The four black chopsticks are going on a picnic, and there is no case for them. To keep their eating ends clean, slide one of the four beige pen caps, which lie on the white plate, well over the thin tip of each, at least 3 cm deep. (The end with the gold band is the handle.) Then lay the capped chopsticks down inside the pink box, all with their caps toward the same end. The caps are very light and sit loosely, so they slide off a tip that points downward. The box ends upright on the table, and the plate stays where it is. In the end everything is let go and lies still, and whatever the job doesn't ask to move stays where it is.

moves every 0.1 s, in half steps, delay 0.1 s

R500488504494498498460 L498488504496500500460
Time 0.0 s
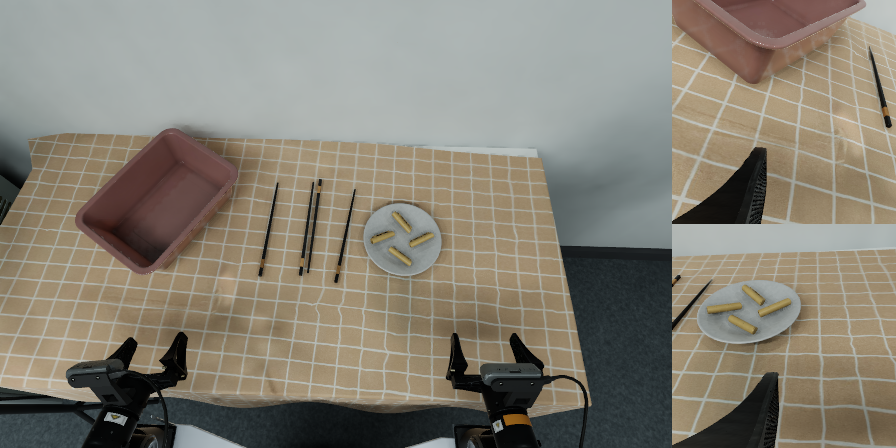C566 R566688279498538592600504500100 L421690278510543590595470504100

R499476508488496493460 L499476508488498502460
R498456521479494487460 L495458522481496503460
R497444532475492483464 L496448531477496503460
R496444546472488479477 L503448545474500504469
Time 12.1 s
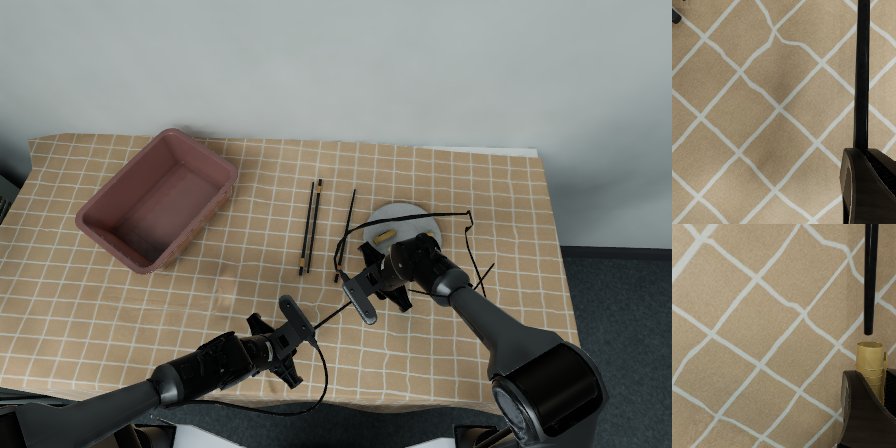C566 R519707306480598508445482581016 L481707277530593522559500419005

R501504498
R501504498
R501504498
hold
hold
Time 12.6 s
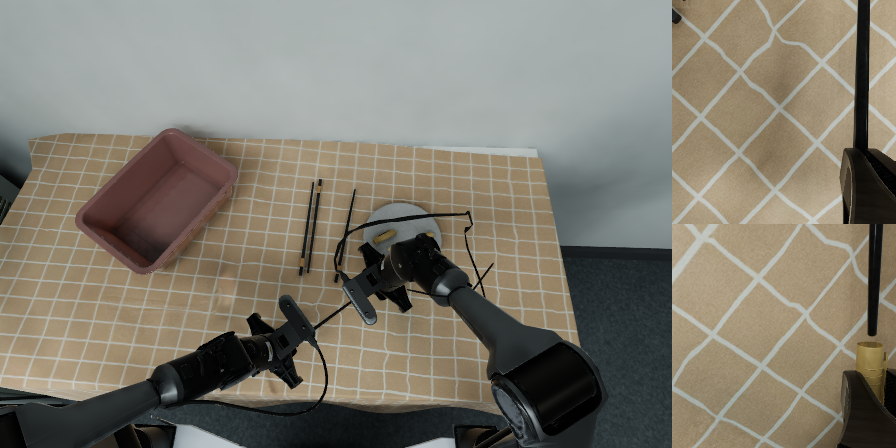C566 R519708306480598507444483581016 L481707277530593522559500419005

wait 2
R495500496
R488500493500496500490
R485498489500494500490
R483498488500494500490
R488498493
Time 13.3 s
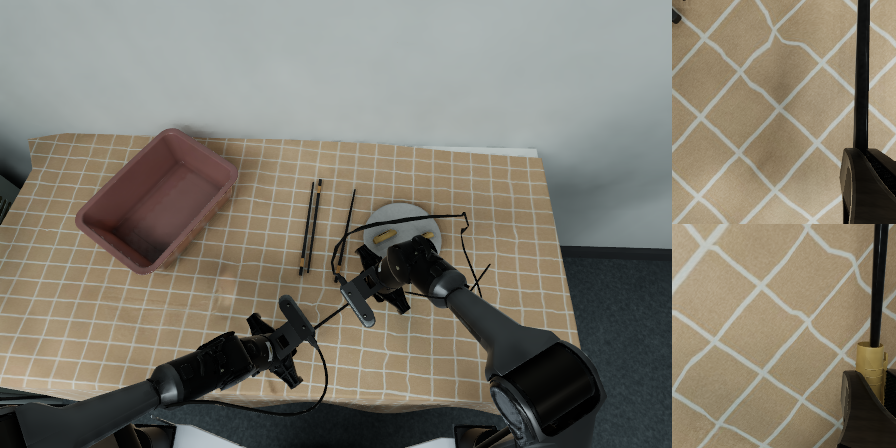C566 R518708305480598507443483580016 L481707277530593522559500419005

R493498495
hold
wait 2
R485498489
R472498479
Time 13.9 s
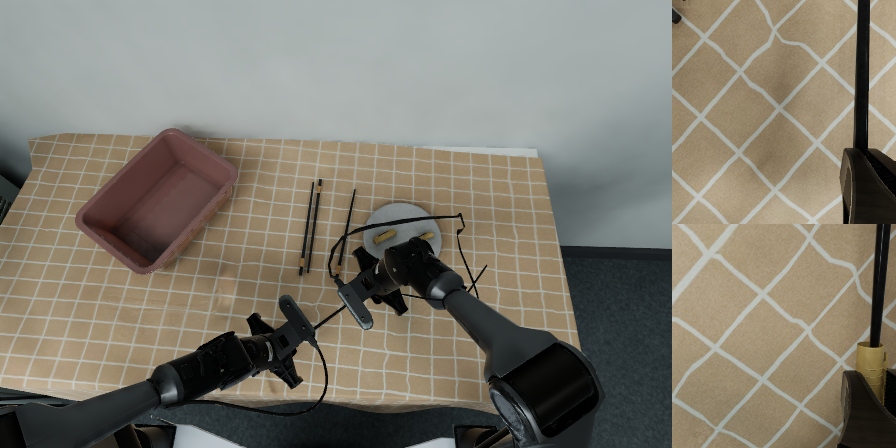C566 R517708305480598507442483579016 L481707277530593522559500419005

R462500473
R460500472499502502490
R463498475
R466498477
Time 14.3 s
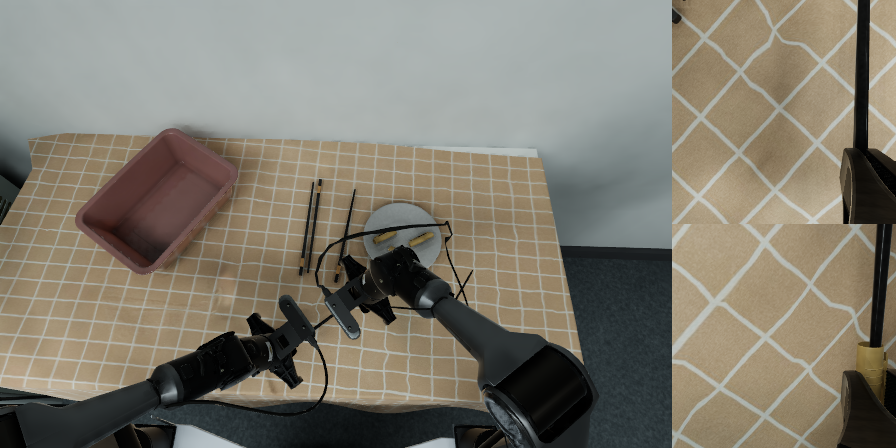C566 R510708300479598505441483579016 L481707277530593522559500419005

R480498485
R492498494
R498498499500500500521
R498496499500500500521
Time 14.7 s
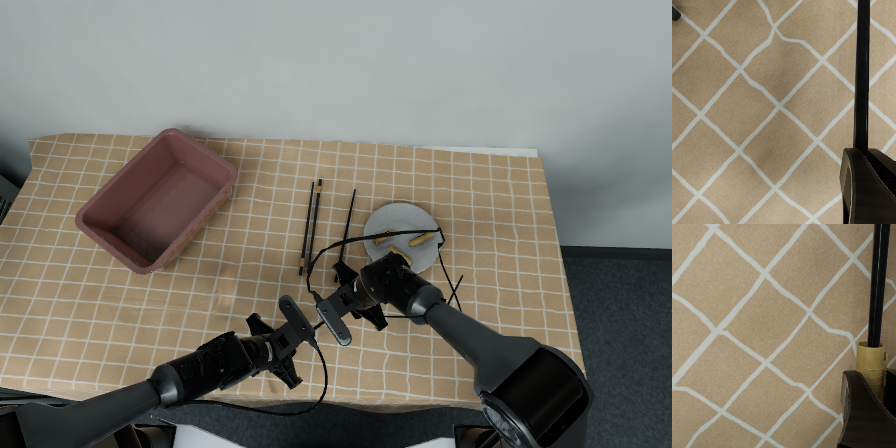C566 R507708298479598506442483579018 L480707277530593521559500419005

R498496499500500500514
hold
hold
hold
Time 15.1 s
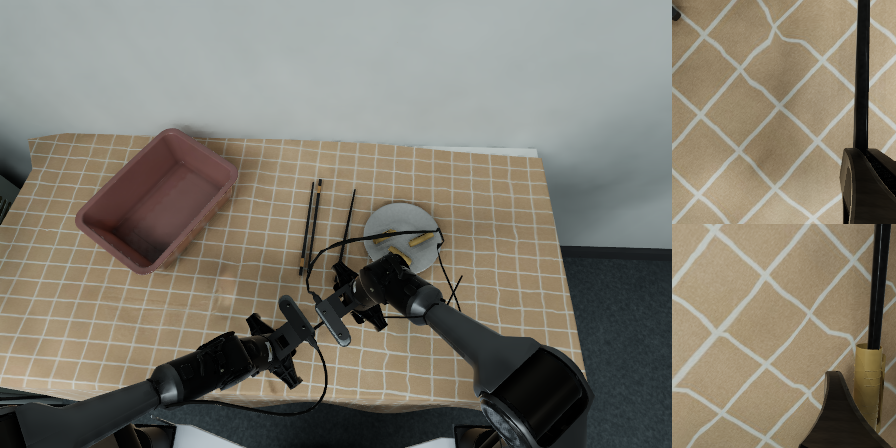C566 R507708297479598506441483579035 L480707277530593521559500419005

R524490519
R549480538
R586478569499504497495
R607474591497508492495
R619482603491512485500 L502474501508500491496
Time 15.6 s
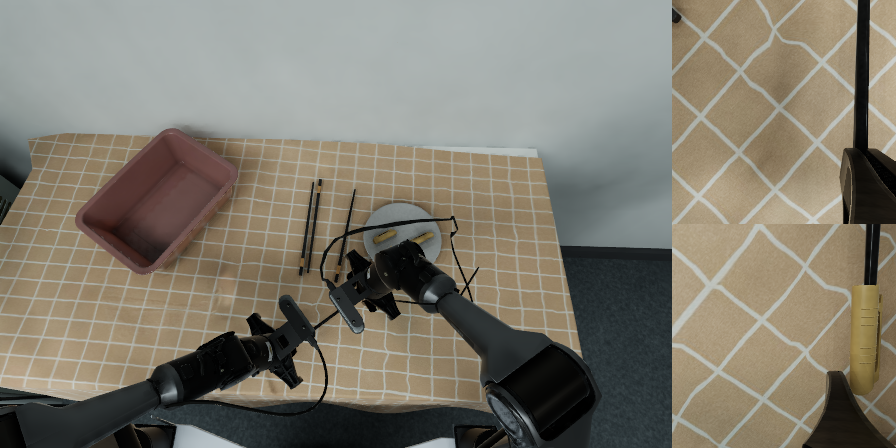C566 R515706304480598506443484581032 L480707277530593522559500419005

R625496605487514479500 L502450501516500478496
R629506605482514475500 L493418495519500476496
R630506603482514477500 L484400491518502477496
R621506593487514479500 L460408507513502486496
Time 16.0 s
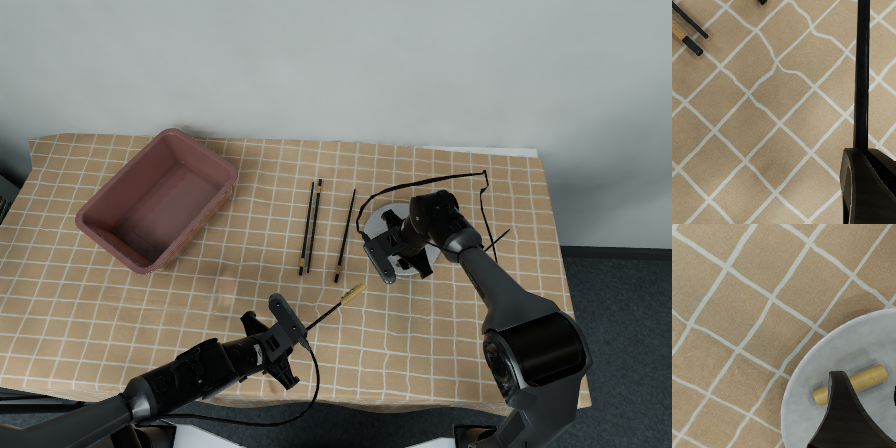C566 R532705321488599502450492586031 L481698278540587528560499420005

R610506584493514482500 L438426519507502494496
R579516555495508487500 L422462541
R551526533495504491500 L420486551
R526522511493500495500 L416504560496506505496
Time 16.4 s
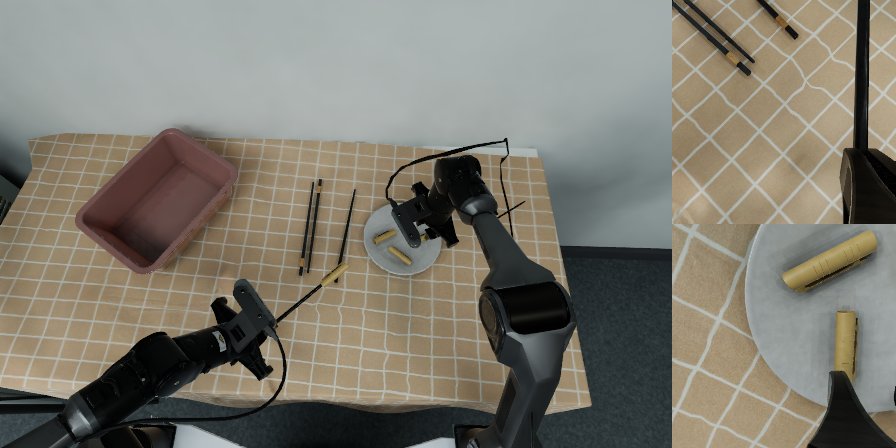C566 R550707337498600499458500591031 L471684283546582535561500420005

R514512504 L417506562496506505496
R511502500 L412508569496508505496
R511498500 L405512575494508504496
R509500499 L398514581494508504496
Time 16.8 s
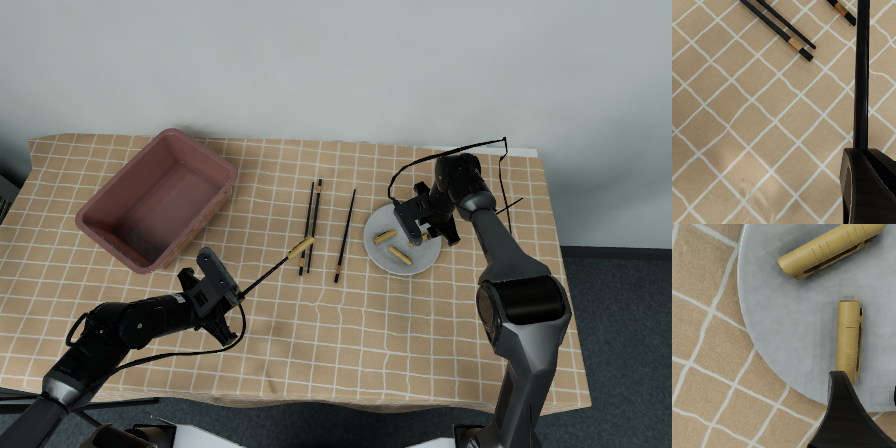C566 R551709338499600497458502591031 L456684296544583535561501421005

R510500498 L398514582493508501496
R509500499 L395512584493508501496
R506500501 L395512584493508501496
L397512584493508501496
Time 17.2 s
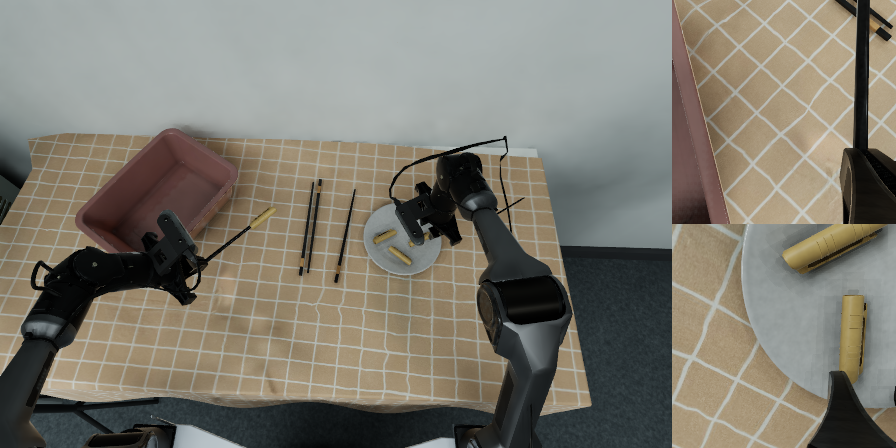C566 R552709338500600496458503590031 L437685313542584535560503420005

L398512582491508501496
L398512582492506499496
L396514582491506501496
L401516575495504502496
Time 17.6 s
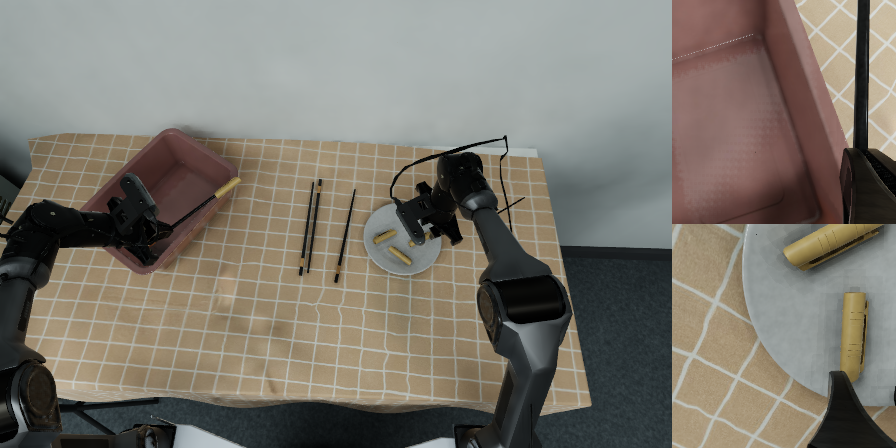C566 R552709338500600496457504590031 L418685330541585534560503420005

L408516567497504503496
L432514547498502504496
L452512532498502504496
L478512510
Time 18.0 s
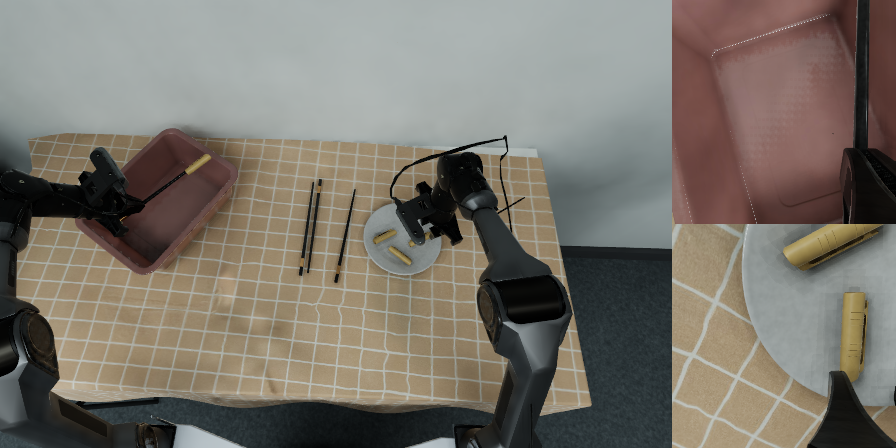C566 R552709338500600496457504590031 L403686342538585536561506421005

L494512498494504499496
L504512491493504497496
L505512489493504497496
L505512489493504497496
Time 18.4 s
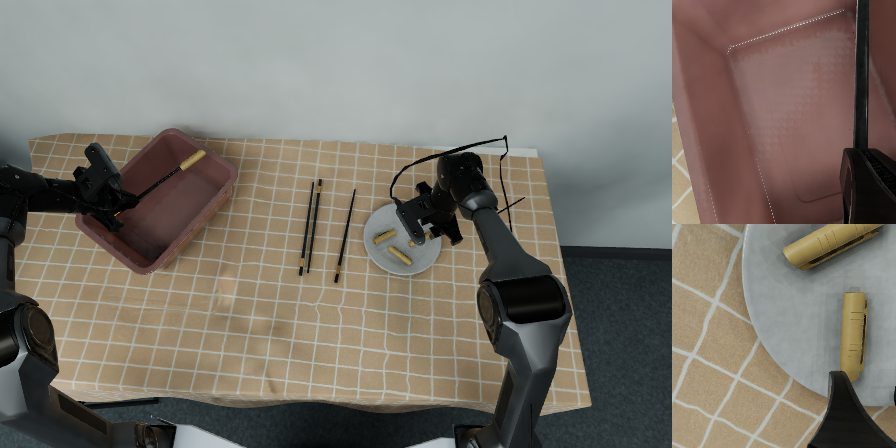C566 R552709338500600496457504590031 L400686344537585537561507421005

L505510489494504498496
L504508491494502498496
L502506494
L502504496
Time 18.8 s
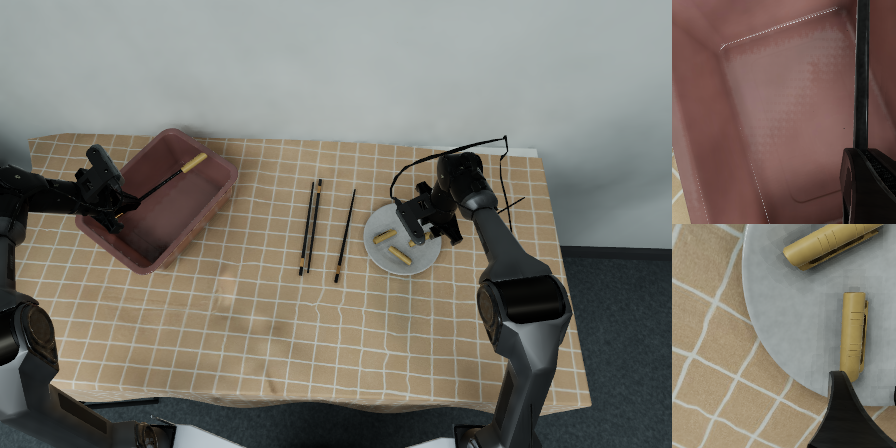C566 R552709338500600496457504590031 L401687343539586534560505420005

hold
hold
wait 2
L500534500496502505496
L500568500491502507496
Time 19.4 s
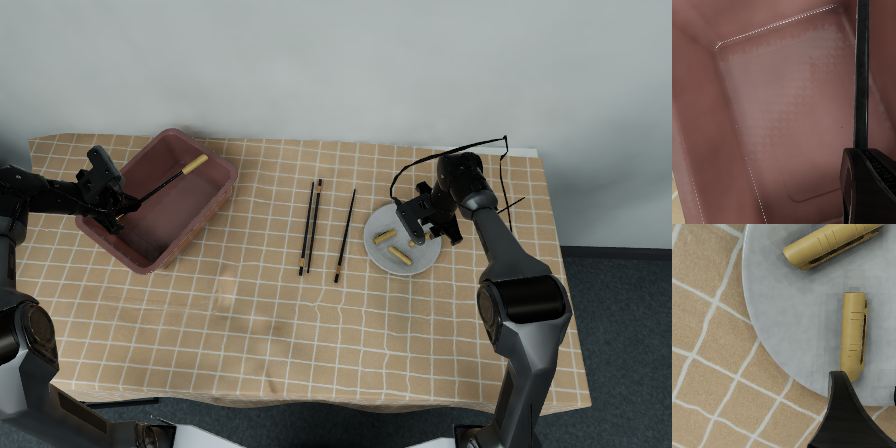C566 R552709338500600496457504590031 L401688343539586533560504420005

L500608500485504511496
L499630502484504513496
L501614503488504512496
L501592503492504509496
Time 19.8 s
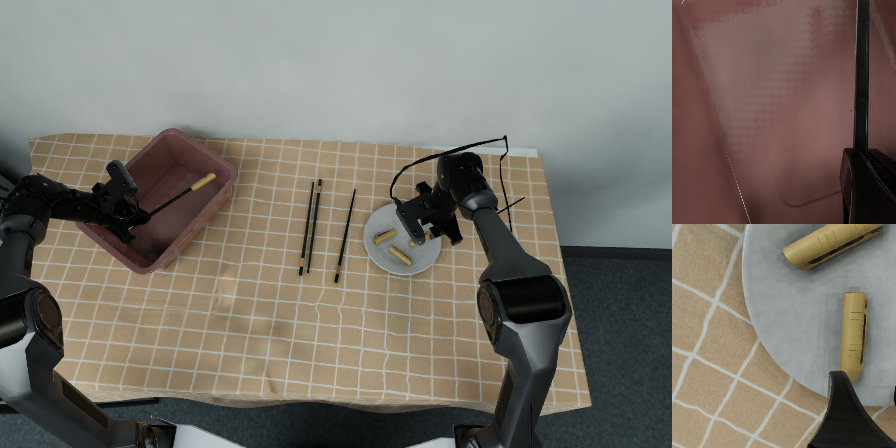C566 R552709338500600496457504590031 L400701342536590526559499419005

L503564503497502507496
L503550503
L505532504
L505518504
